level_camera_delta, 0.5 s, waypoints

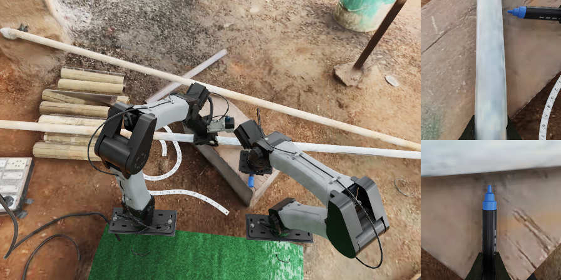R 158 784 373, 3 97 25, 99 0 -12, 12. L 34 780 474, 54 84 -4, -5 -2 -100, 27. Camera 946, 2 85 52, 100 -2 0

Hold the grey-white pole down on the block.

R501500501501500500548 L500500501500499500556
